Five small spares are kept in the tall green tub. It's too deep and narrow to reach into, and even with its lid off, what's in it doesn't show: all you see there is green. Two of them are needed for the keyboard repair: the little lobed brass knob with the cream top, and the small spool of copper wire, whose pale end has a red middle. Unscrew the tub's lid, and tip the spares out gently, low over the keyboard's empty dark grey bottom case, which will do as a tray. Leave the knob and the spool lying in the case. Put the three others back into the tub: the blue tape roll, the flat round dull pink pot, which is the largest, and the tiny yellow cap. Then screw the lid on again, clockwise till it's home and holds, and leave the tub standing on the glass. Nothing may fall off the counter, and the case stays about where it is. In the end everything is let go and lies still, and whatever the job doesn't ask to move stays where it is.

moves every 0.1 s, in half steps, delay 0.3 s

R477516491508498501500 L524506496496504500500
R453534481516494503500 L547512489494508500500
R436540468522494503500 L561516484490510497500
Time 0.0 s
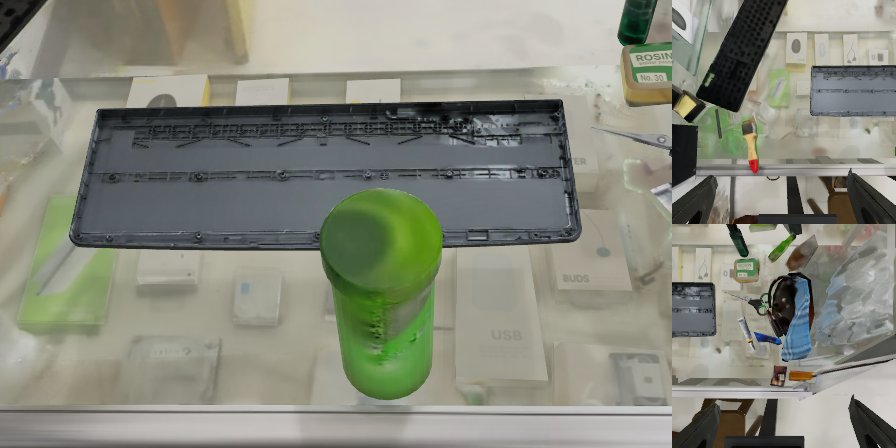C555 R587603346501589545600499498092 L409599351502587550600500496092

R432534462526494506500 L563520480488506497500
R432536464526496506500 L563518480490506499500
R436542466522498505500 L561518480490504499500
R438544468522500505500 L560518478490504499500
R442546468522502507500 L562518478490502499500
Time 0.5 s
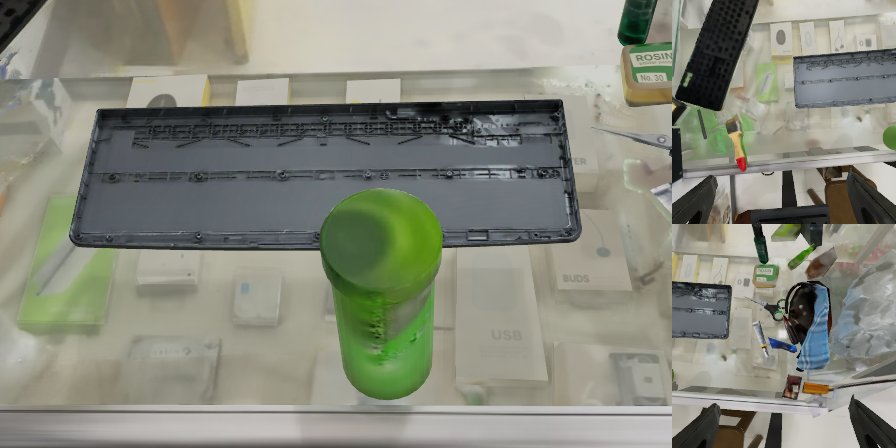C555 R575612343496581558600500506092 L422602350507589544599499486092

R448544469522504507500 L559520480488502499500
R450544469522506505500 L559522482488502499500
R450544471524506506500 L559524484488502499500
R454544473524508506500 L561524484488502499500
R459544475524510506500 L561524484486504499500
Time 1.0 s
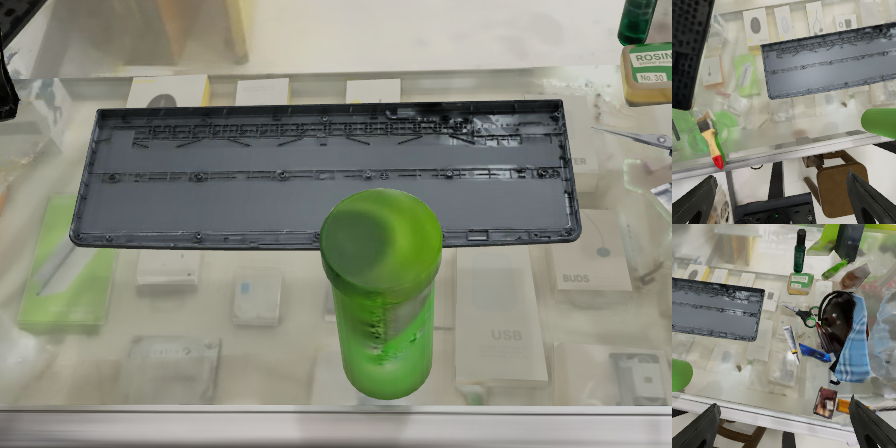C555 R559622336487571570599502515092 L436605346512592538597497478092

R461542480526512506500 L561526484486504499500
R463542482526514506500 L561522486488504499500
R465540482528514506500 L563518484488504499500
R467536484530514506500 L565518486490504499500
R469534484530514506500 L565514488490504499500
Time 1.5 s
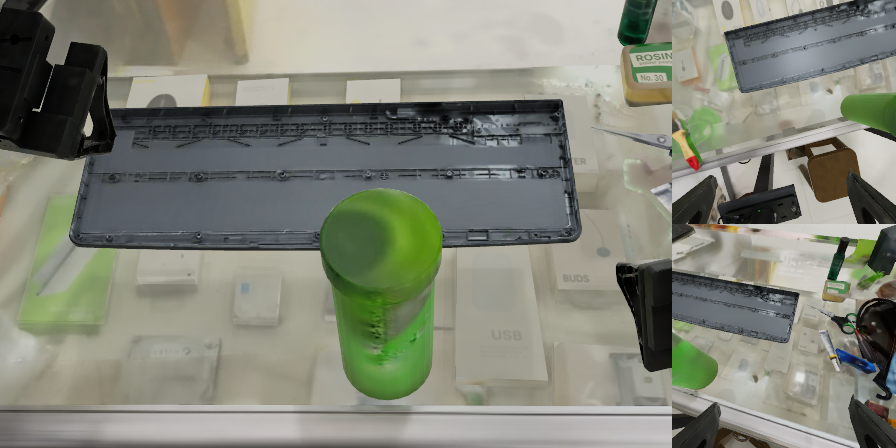C555 R543633330479558578597503525092 L450609342515595529595494470092

R467536486530514506500 L567508488492504498500
R463540486530514504500 L569504490494506496500
R465540484530512504500 L569504488492506496500
R465540484530512504500 L571506488492506496500
R465538486532512502500 L573506489492508498500
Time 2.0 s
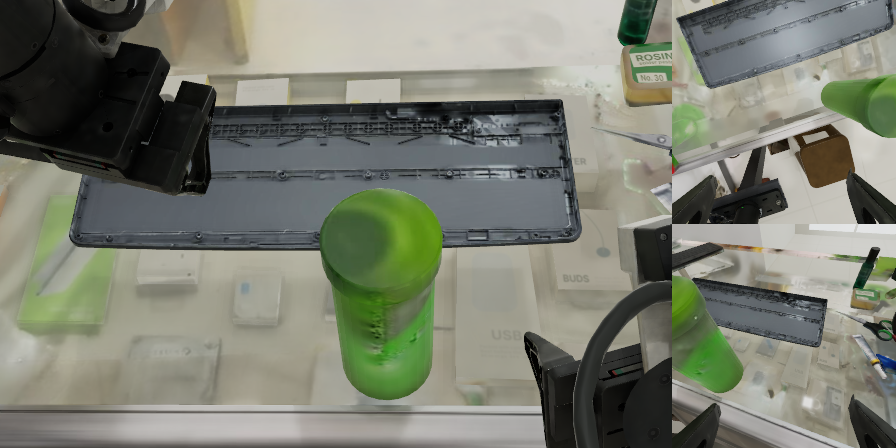C555 R529642324473543586596504528092 L464614339515597520593493464092

R465538486530512500500 L573508487492508498500
R463538488530514496500 L575508489492510499500
R458532491530516498500 L573508491492510501500
R460528493528518496500 L569508492492510501500
R474512496522516495500 L550504495494506500500
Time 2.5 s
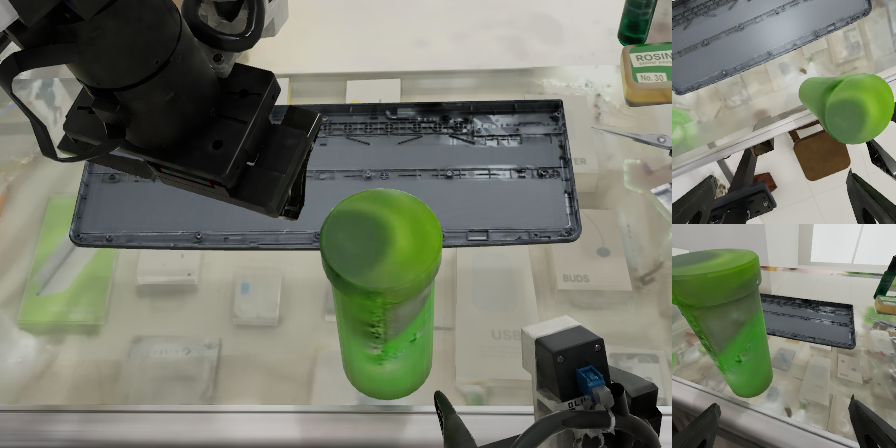C555 R515651320472527592596504529092 L478618337514598513590493458092

R470500498518516499500 L542502495496504500500
R468496500518514501500 L538498496498504500500
R466498498516514503500 L540500497498506502500
R474502496514512497500 L534502498
R478498497512510499500 L528502498498504502500
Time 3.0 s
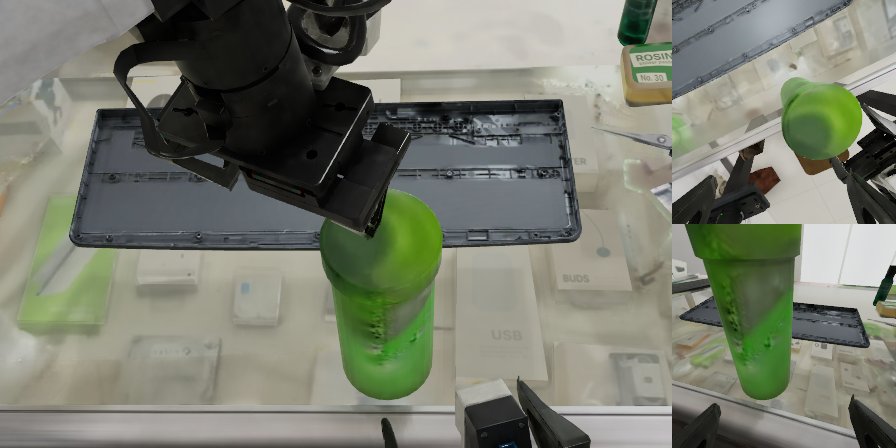C555 R507658319478515596598502522092 L488620336512599509588494453092

R482496497510510501500 L524498498
R484498497510508497500 L522496499
R484498497510508499500 L522498499500502500500
R484502497508508495500 L520500499
R486502497508508493500 L520500499500502502500
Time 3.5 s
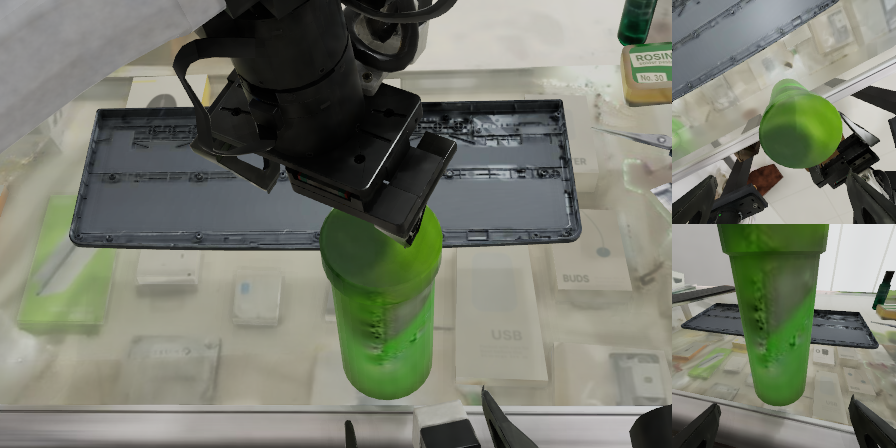C555 R502659319483509598598502517092 L493621336510599507586495450092

R490498495506506498500 L514500499
R496498496504504496500 L512498499
R498496496 L508496501
R498496496 L506496500
R498496496 L506496500
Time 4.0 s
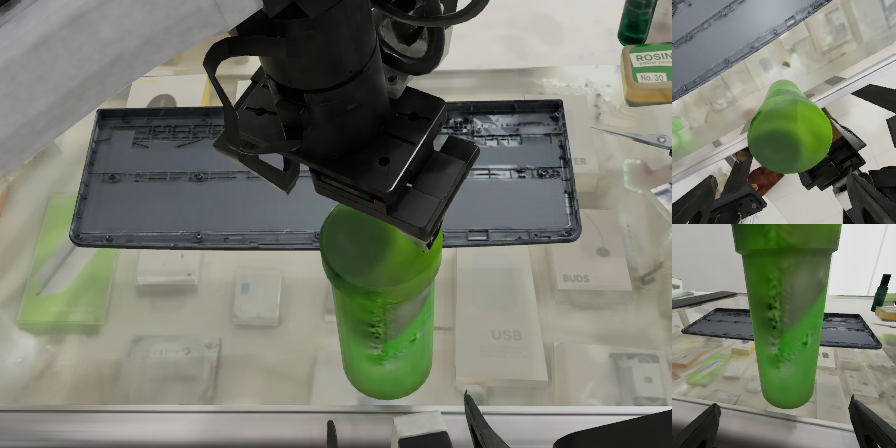C555 R500660319485507599599501515092 L495622335509599506586495449092

R496496496 L506496500
R498496498 L506498500
hold
hold
hold
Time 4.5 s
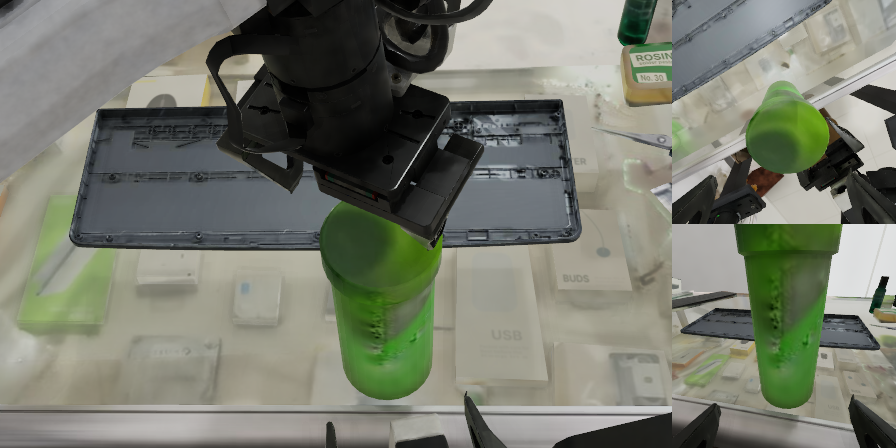C555 R500659318486506599599500514092 L496621335510599506586495449092

hold
hold
R496502530 L508520504496500506500
R494504560 L517540509493500510500
R496510558501498486500 L515542509493500510500
R490514565499494478500 L508542504493500510500
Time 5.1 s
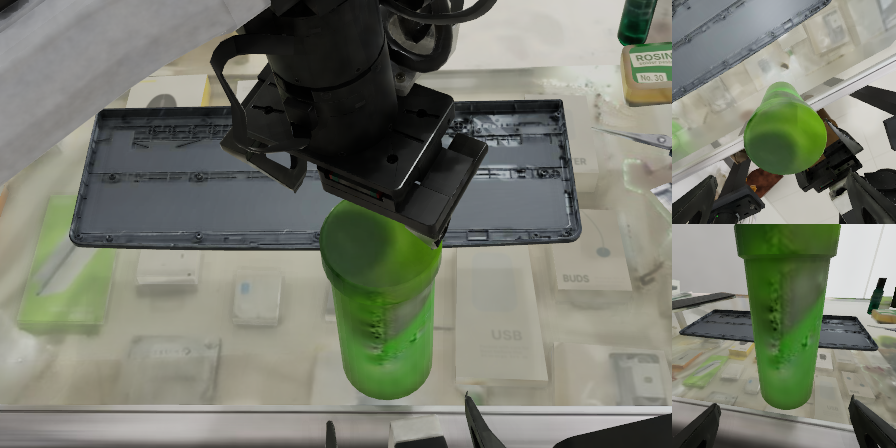C555 R499658318486505599599505514092 L497621336510599506586495449092

R480508569499490484500 L502534500494500508500
R480506557499490492500 L498522498496500506500
R481506541498490494500 L496530498493500510500
R482506531498490496500 L496534498493500510500
R484502531498492500500 L498534498493500510500
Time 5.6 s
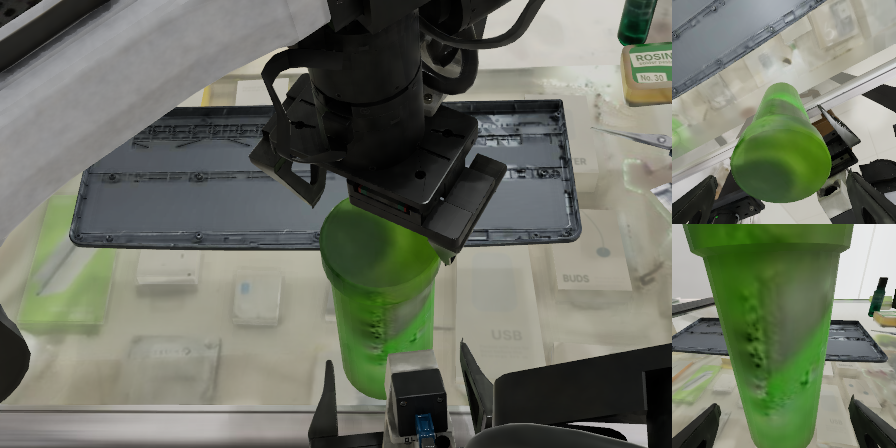C555 R500660332491505599600501509092 L499628337504600502586498449092

R488502529500492500500 L496530496496500508500
R489502519500492500500 L494524496496500506500
R491504511498492498500 L492520496496500506500
R494502508498494500500 L494516498
R494500508 L496516498
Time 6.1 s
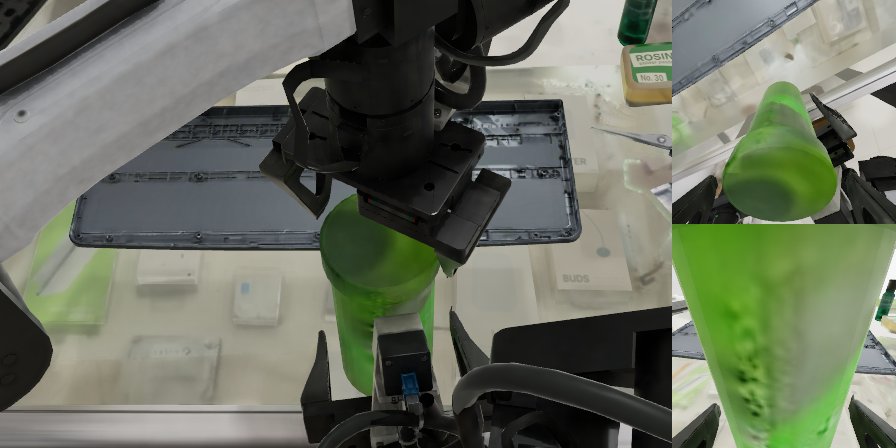C555 R498660336489505599599500511092 L499632337500600500586500449092

R496496508500496502492 L496516498498500504492
R496496508500496502492 L494516498498500504492
R496496506500496502484 L494516498498500504484
R496496504500498502484 L496514500498500502484
R498496502500498502484 L498508500498500500484
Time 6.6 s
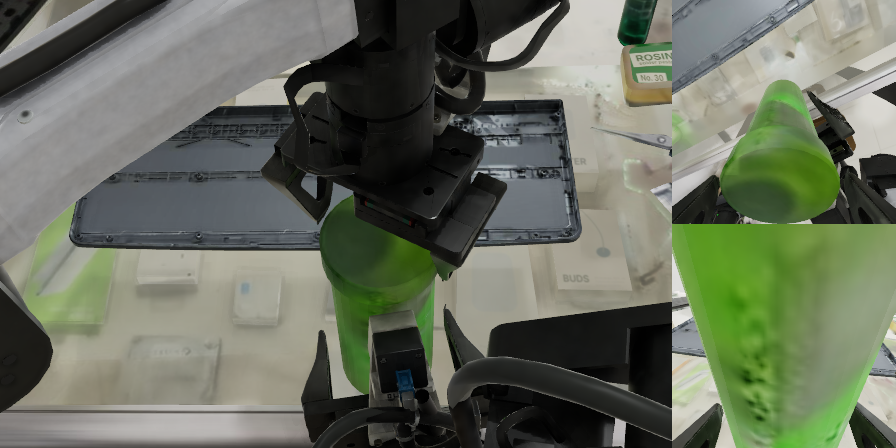C555 R498661337488506599599498513085 L499632337500600500586500449085

R496496500500498502484 L498508500498500500484
R496496500500498502484 L498508500498500500492
R496496500500498502492 L498508500498500502492
R496496500500498502492 L500508500498500502492
R496496498500498502492 L500504500
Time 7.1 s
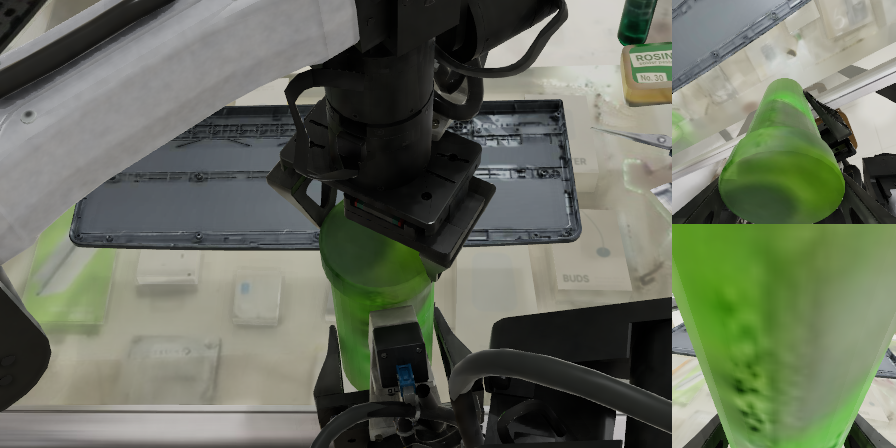C555 R498661337488506599599498513072 L498633336499600499586501449078

R496496494 L500500500
R498496494 L500500500498466500490
R498496494 L500500500498432500490
R498496496 L500500500498402500490
R498496496 L500500500498384500490
R500496496 L502500500498374500490
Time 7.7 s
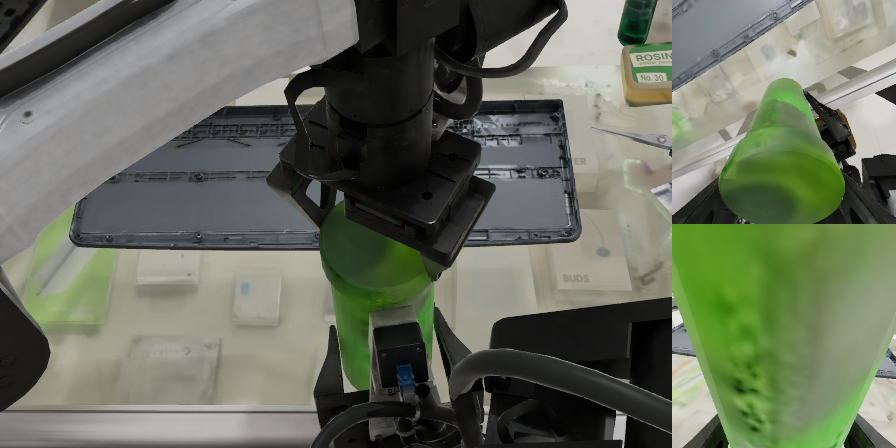C555 R498661337487506599599498513072 L498633336499600499590501456078

R502496496 L502500498498372500490
R502496498 L502500498498372500490
R504498498 L502500500498374500490
R504498498 L502500500498374500490
R504498498 L502500498498376500490
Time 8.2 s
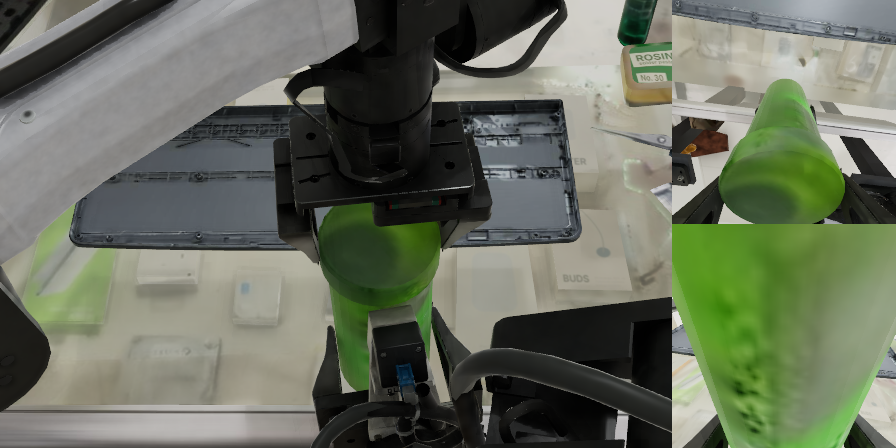C555 R497661337487506599599499514072 L498633336498600500597502524078

R504498498 L502498498498410498490
L502498498498444498490
L502492498498470496490
L502486498500484496490
L502476498502490492490
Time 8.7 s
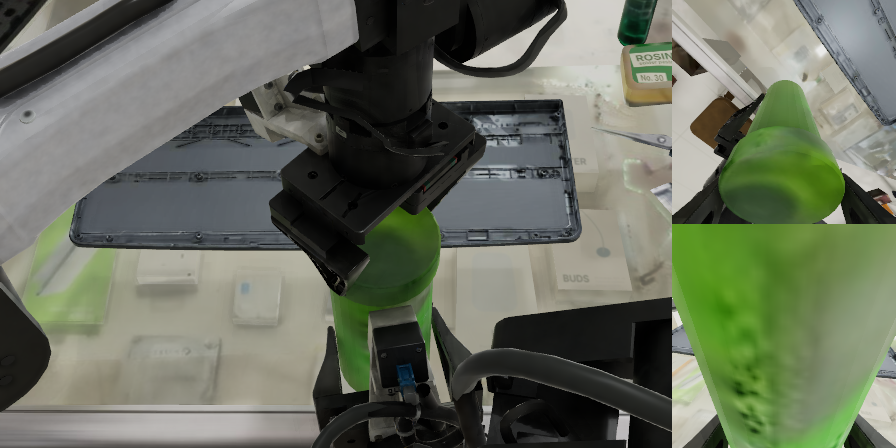C555 R498661337486506599599499514072 L498633336498600500564501577078

L502468500505494490490
L502462500505496488490
L502462500505498488490
L502456498507498486490
L502450500509498485490
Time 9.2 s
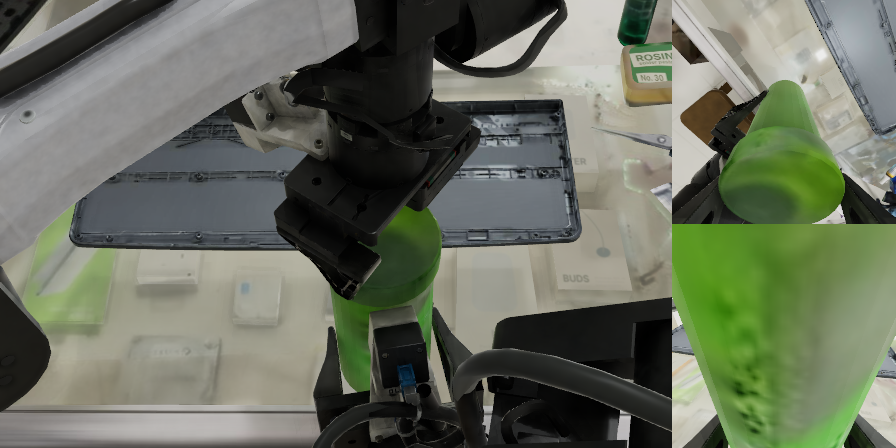C555 R498661337486506599599499514072 L498633336498600500559501580078

L502444500509498485490
L502440500511498483490
L502442500511498483490
L502444502509500483490
L502448502509500485490
L502452502509500487490
L504452502509500487490
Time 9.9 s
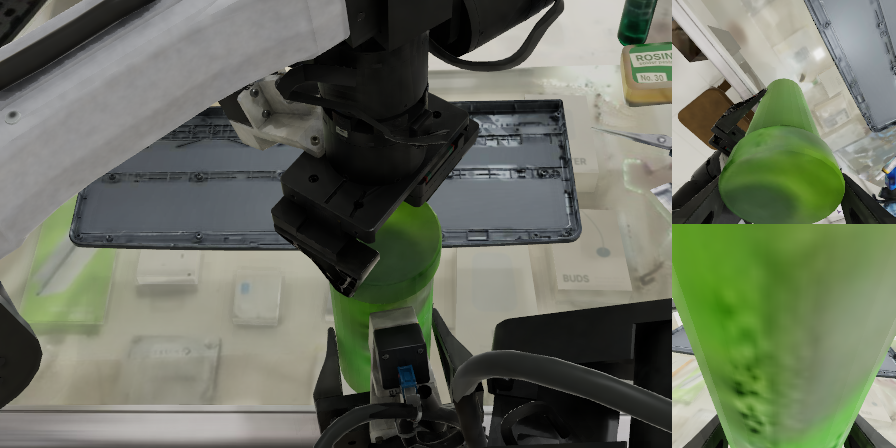C555 R498661337486506599599499514072 L498631336500600501559499581078

L504452502509500487490
L500458502507500488490
R496500500 L498472502506500492490
R494500500 L498490500
R496500500
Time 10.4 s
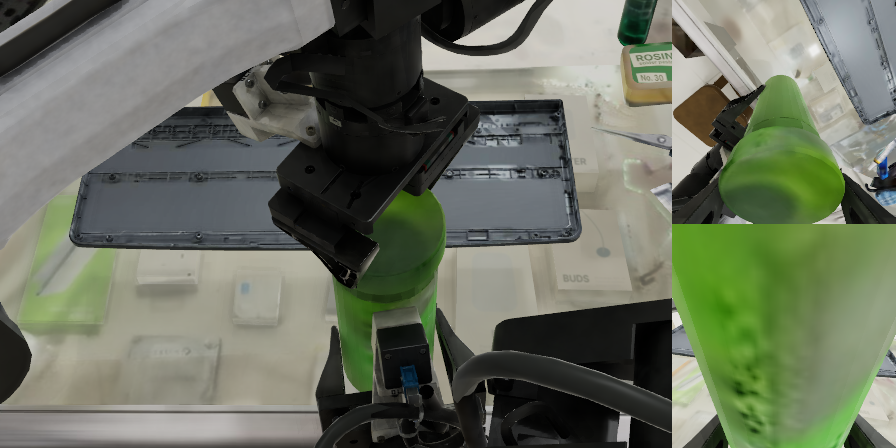C555 R498661337488506599599499512072 L499626336506600503559494581078

R496500500 L500508502
R496500500 L500508502
L500508502
L500508502
L500508502
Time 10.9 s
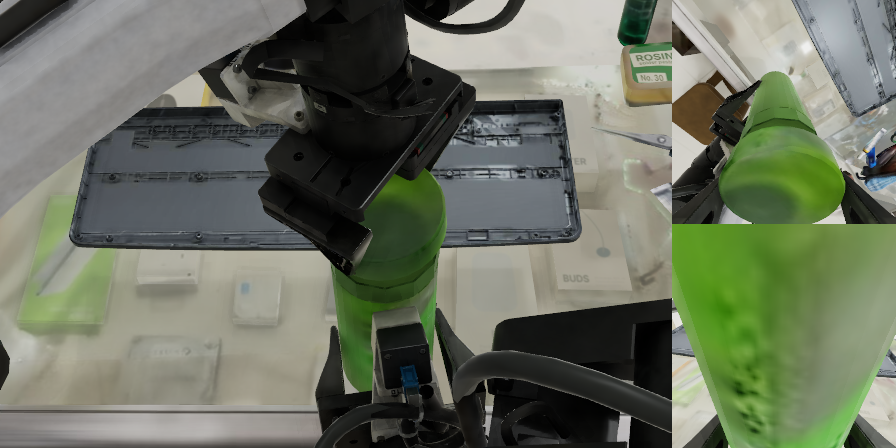C555 R498661337487506599599499513072 L499624336508600505559492581078

L500508500
L500508500
L498508500
L498506500
L470506506500508504490
L441506514502518504490
L421498519506524502490
L410480522510530499490
L408482522512536501490
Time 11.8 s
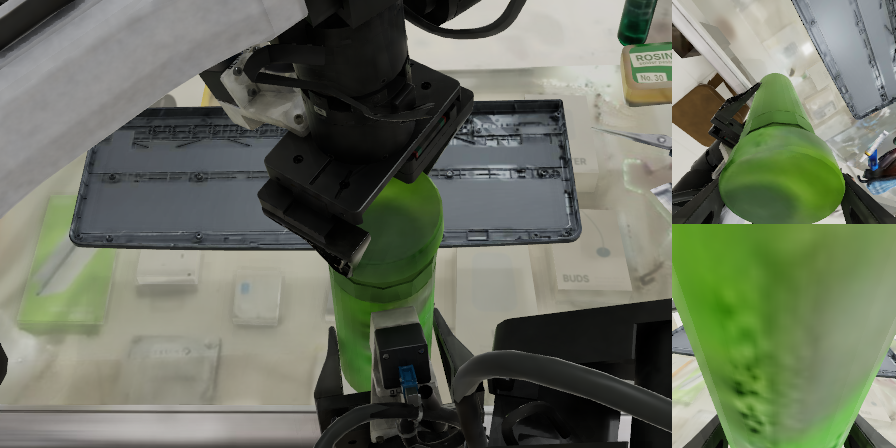C555 R498661337486506599599498514072 L496627337505600503560495580078

L415484519510538501490
L415488519510540501490
L415492517510540503490
L417494515510540503490
R500488500502500504490 L425512513510540503490
